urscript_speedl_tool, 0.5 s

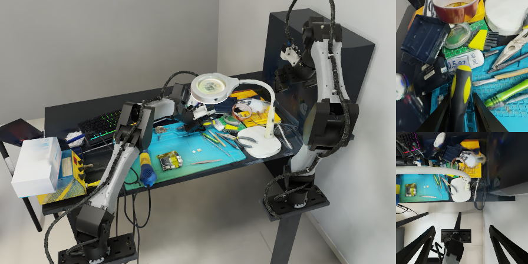R 291 535 930, -15 88 45, 95 0 32, 93. L 15 826 1129, 60 69 41, 26 31 -91, 39. Camera 854, 0 61 79, 100 0 0

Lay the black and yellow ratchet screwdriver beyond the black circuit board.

speedl(in_tool([0.000, 0.000, 0.000, 0.00, 0.00, 0.00]), a=5) # right
rq_move(0) # right
speedl(in_tool([0.000, -0.001, 0.000, -0.01, -0.03, 0.00]), a=5) # left
rq_move(255) # left
